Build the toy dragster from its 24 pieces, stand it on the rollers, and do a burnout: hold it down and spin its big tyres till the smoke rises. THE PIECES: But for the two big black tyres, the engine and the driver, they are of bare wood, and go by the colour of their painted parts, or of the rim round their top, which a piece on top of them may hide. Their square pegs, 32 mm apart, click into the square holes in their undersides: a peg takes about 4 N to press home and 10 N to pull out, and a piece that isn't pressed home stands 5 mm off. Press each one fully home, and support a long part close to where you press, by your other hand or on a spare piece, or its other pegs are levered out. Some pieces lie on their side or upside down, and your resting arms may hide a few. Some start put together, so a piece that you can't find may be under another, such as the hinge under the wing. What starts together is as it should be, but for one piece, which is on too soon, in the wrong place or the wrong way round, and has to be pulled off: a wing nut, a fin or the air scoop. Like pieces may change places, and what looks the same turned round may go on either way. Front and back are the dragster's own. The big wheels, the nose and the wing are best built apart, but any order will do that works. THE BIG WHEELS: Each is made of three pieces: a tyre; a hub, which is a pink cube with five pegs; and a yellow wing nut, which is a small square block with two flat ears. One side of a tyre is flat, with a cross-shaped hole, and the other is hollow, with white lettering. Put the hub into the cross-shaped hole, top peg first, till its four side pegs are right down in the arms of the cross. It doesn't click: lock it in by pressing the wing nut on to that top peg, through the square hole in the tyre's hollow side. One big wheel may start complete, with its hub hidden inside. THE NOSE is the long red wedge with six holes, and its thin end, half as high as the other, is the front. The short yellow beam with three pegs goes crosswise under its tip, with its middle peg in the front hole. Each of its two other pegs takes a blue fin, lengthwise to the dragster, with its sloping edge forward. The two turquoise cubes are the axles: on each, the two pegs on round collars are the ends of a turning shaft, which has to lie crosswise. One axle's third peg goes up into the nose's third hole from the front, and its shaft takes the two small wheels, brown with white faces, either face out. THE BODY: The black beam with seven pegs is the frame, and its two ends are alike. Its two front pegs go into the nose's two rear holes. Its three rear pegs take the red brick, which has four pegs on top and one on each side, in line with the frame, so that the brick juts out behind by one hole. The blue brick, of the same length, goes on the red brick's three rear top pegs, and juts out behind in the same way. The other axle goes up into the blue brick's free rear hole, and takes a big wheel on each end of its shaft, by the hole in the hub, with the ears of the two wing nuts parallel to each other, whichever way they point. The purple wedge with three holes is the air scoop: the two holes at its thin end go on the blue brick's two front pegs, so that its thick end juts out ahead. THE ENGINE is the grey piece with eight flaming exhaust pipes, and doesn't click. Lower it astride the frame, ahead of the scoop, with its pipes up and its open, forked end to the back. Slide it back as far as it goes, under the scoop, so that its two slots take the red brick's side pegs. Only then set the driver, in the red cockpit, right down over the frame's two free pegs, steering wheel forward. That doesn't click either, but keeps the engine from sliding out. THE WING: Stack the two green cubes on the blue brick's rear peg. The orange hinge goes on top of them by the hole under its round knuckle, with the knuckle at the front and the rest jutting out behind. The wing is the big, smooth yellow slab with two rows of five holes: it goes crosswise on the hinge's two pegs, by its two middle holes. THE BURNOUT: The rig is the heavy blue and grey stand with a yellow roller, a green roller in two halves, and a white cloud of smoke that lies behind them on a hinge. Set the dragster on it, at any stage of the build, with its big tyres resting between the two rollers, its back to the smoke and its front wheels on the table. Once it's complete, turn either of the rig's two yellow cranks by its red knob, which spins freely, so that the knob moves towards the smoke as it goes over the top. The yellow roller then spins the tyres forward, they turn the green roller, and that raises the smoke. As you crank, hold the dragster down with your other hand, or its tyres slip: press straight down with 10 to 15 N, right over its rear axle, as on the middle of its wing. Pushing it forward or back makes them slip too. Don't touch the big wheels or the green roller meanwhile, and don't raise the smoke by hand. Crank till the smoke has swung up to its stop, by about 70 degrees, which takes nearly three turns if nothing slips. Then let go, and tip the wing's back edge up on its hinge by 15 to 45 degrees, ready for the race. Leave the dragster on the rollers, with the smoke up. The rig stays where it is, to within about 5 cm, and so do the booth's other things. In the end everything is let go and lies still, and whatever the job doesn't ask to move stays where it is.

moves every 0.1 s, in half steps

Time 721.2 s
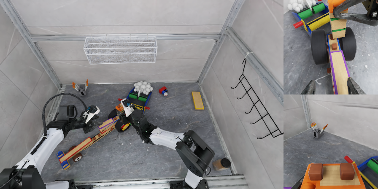C552 R473681364437519575577502564063 L445689346568559545556499417045

R492458508514496511490
R492458508514496511490
R492458508514496511490
R492458508514498511490
R492458508514498511490
R492458508514496511490
R490458508514496511490
R490458508514496511490
R500500500500500500490
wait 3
R498488504504498502490
R492468506512496509490
R490458508516496511490
R490458508514496511490
R490458508514496511490
R492458508514496511490
R492458508514498511490
R492458508514498511490
R492458510514498511490
R490458508514496511490
R490458508514496511490
R490458508514496511490
R492458508514498511490
R492458508514498511490
R492458508514498511490
R492458508514498511490
R492460508513498513490
R500500500500500500490
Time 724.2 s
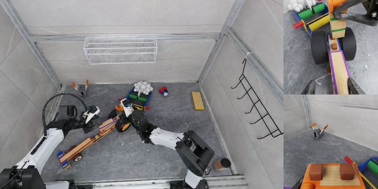C552 R472681364437519575577502564063 L445689346568559545556499417045

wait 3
R498488502504498504490
R494468506510498508490
R492458508511498513490
R494460508512498511490
R494460508512498511490
R494460508512498511490
R494460508512498511490
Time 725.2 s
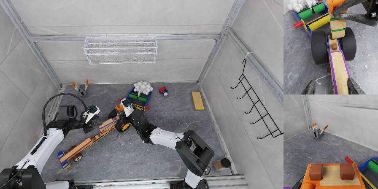C552 R472681364437519575577502564063 L445689346568559545556499417045

R494458508512498511490
R494460508512500511490
R492462506512500511490
R494462506512500511490
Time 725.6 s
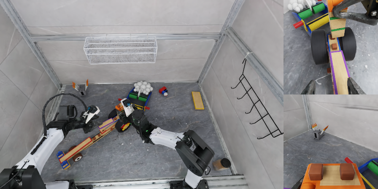C552 R472680364436518575576502564063 L445689346568559545556499417045

R492464506510498510490
R492466506510498510490
R494466506510500508490
R494466506510500508490
R494466506510500508490
R494466506510500508490
R494466506510500508490
R494466506510500508490
R494466506510500508490
R494466506510500508490
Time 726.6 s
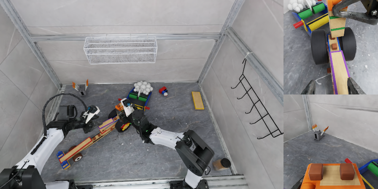C552 R472679364436517575576502565063 L445689346568559545556499417045

R494468506508500508490
R494472504508500508490
R494478504506500506490
R496482504504500504490
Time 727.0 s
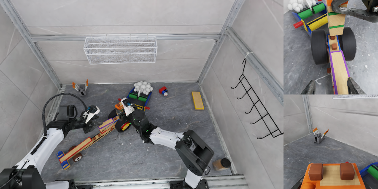C552 R472678365436514575576502565063 L445689346568559545556499417045

R496484504
R496484502
R496484502
R496484502
R496484502
R496484504
R496486502
R498490502
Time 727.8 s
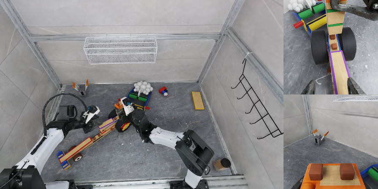C552 R471676365436512576576502565063 L445689346568559545556499417045

R498496500
R498496500
R498496500
R500496500
R500496502
R500496502
hold
R498496500
R498496500
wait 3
R498502500
R496508500
R496512500
R496514500
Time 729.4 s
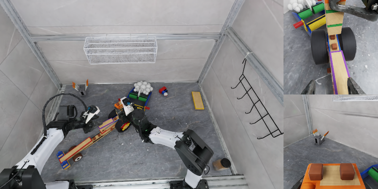C552 R471677365436513576576502565063 L445689346568559545556499417045

R496514500
R496512498
R494514496
R494514496
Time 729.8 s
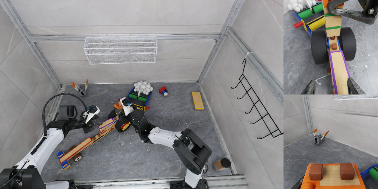C552 R470678366436512576576502565063 L445689346568559545556499417045

R496514496
R498510496
R500508496
R500508496
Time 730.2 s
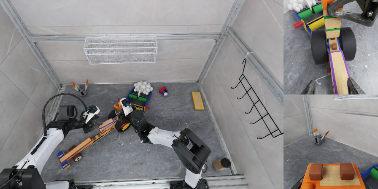C552 R470678366436512576576502565063 L445689346568559545556499417045

R500508496
R500508496
R500510496
R500510496
R502510496
R500510496
R500510496
R500510496
R502510496
R502510496
R502510496
R504512498
R506514498
R508516500
R510518500
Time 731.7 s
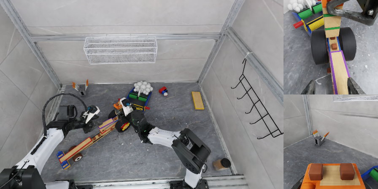C552 R470678366436510576576502564063 L445689346568559545556499417045

R510520500
R508522498
R506526496
R506532496
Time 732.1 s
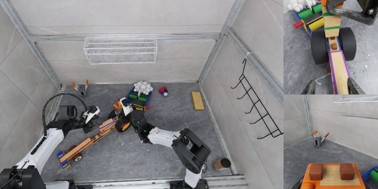C552 R470677366436510576576502564063 L445689346568559545556499417045

R506534496
R508534496
R508532496
R508530496
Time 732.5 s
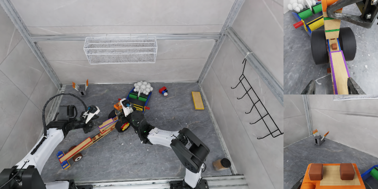C552 R470679366436510576576502564063 L445689346568559545556499417045

R506532496
R506532496
R506528496
R508524496
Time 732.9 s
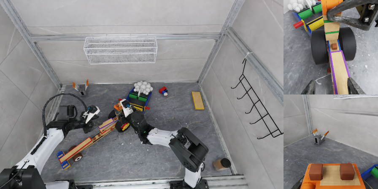C552 R470681366436510576576502564063 L445689346568559545556499417045

R508522496
R508524496
R508524496
R508524496
R508524496
R506524496
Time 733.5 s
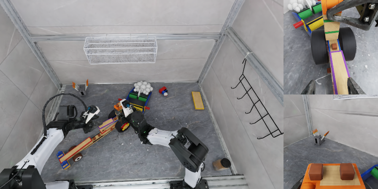C552 R470681366436510576576502564063 L445689346568559545556499417045

R508524496
R506522496
R506522496
R506522496
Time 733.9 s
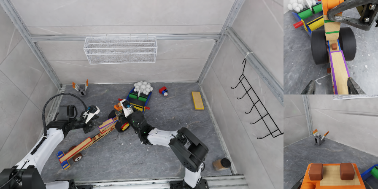C552 R470681366436509576576502564063 L445689346568559545556499417045

R506522498
R506522498
R506522498
R506522498
R506522498
R504522498
R504522498
R506512496498500498490
R508502494500500500490
R506502496
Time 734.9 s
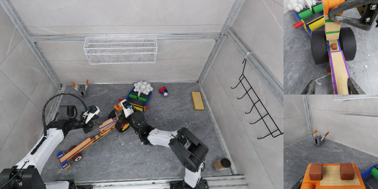C552 R470681365436508576576502565063 L445689346568559545556499417045

R506504496
R504504496
R506504496
R504504496
R506504496
R504504496
R504504496
R504504496
R504504498
R504504498
R504504498
R504504498
R504504498
R504504498
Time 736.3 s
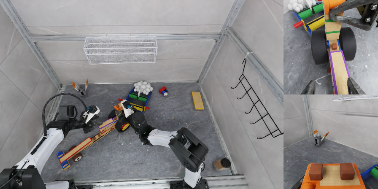C552 R470681365436508576576502565063 L445689346568559545556499417045

R504504498
R504502498
R504508498
R504512496
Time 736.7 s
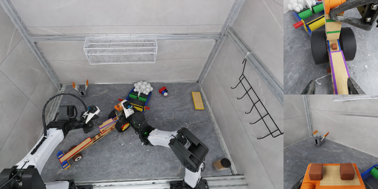C552 R471681365435507576576502565063 L445689346568559545556499417045

R504518496496500496490
R504522498494500494490
R502526498494500494490
R502524498494500494490
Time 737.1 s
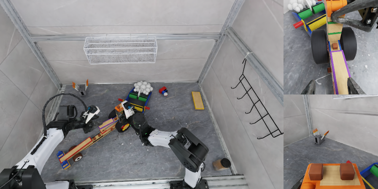C552 R471682365435509576576502565063 L445689346568559545556499417045

R502520498494500494490
R502522496494500494490
R502524496494500494490
R502524496494500494490
R502526498494500494490
R500528500494500492490
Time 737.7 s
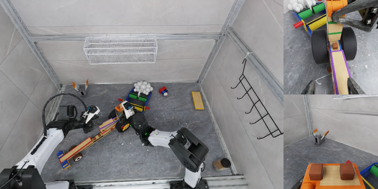C552 R472682365435508576576502565063 L445689346568559545556499417045

R500528500494500492490
R498528502494500492490
R498528502494500492490
R498528502494500492490
R498528502494500492490
R498528502494500492490
R498528502494500492490
R498528502492500494490
R498526502492500494490
R498526502494500494490
R498526500494500494490
R498526500494500494490
R498526500494500494490
R498526500494500494490
R498526500494500494490
R498524500494500494490
R498522500494500494490
R498522500494500494490
R498522500494500494490
R498520500494500496490
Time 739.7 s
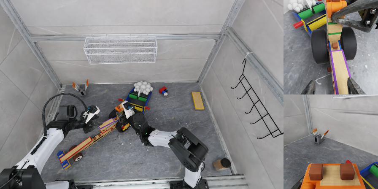C552 R472683365436509576576502565063 L445689346568559545556499417045

R498520500494500496490
R498518500494500496490
R498518500494500496490
R498518500494500496490
R498518498494500496490
R498518498494500496490
R498518500494500496490
R500518500494500496490
R500518500494500496490
R498518498494500496490
R498516498494500496490
R502548496489500487490
R508578492483500479490
R510608490477500473490
R511610488477500471490
R517638483470500465490
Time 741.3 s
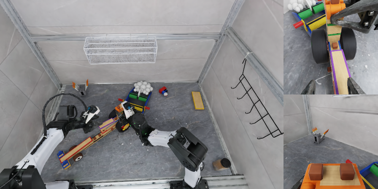C552 R471683365436509576576501565063 L445689346568559545556499417045

R525662477462500456490
R525662477462500458490
R525660477464500458490
R525660477464500458490
R525660477464500458490
R525660477464500458490
R525660477464500458490
R525660477464500458490
R525660477464500458490
R525660477464500458490
R525660477464500458490
R525660477464500458490
R525660477464500458490
R525660477464500458490
R500500500500500500490
hold
R500506500
R500510500
R502536498492500490490
R506562494485500483490
R508588492479500477490
R513614489473500469490
R513612489475500469490
R513608489475500471490
R513608489475500471490
R513608489475500471490
R513608489475500471490
R513608489475500471490
R513608489475500471490
R513608489475500471490
R513608489475500471490
R513608489475500471490
R508576492483500479490
R504544496491500488490
R502514498496500496490
R500488500502500504490
R500490500
R500490500
R500490500
R500492500
R500492500
R500490500
R500490500
R500490500
R500492500
R500490500
R500490500
R500492500
R500492500
R500490500
R500490500
R500490500502500502519
R500492500502500502519
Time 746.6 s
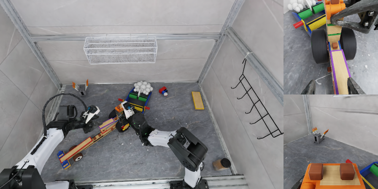C552 R471685365436511576576501565071 L445689346568559545556499417045

R500492500502500502517
R500470502508500508500
R500450502511500515500
R498442502513500517500
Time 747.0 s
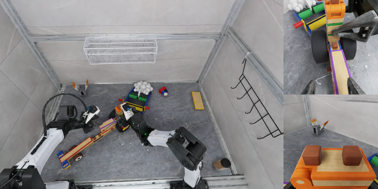C552 R472690365436518575576500565081 L445689346568559545556499417045

R498440502515500517500
R498440502515500517500
R498440502515500517500
R498440502515500517500
R498440502515500517500
R498440502515500517500
R498440502513500517500
R498444502513500517500
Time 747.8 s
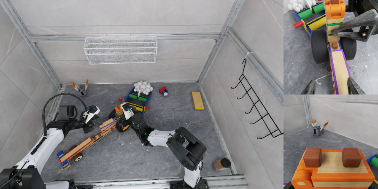C552 R471689365436516575576500565081 L445689346568559545556499417045

R500448502511500515500
R500450502511500515500
R500454500511500513500
R500454500509500512500
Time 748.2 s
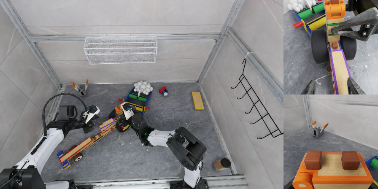C552 R471688365436515575576500565081 L445689346568559545556499417045

R500456500509500512500
R500456500509500512500
R500456500509500512500
R500456500509500512500
R500456500509500512500
R500456500509500512500
R500460500508500510500
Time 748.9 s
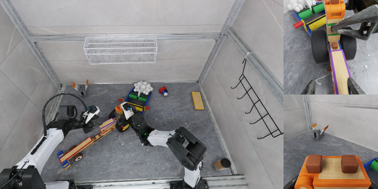C552 R471687365436512576576500565081 L445689346568559545556499417045

R500468500506500508500
R500474500504500506500
R500478500
R500480500
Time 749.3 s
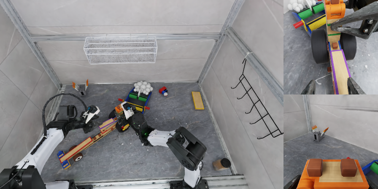C552 R471686365436511576576501565081 L445689346568559545556499417045

R500480500
R500480500
R500480500
R500484500
R500490500
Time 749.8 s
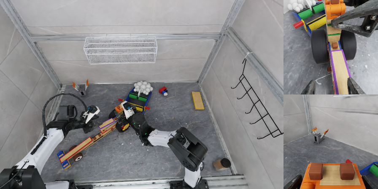C552 R471684365436509576576501565081 L445689346568559545556499417045

R500496500
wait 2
R511494488
R534488459502500502500
R557488431
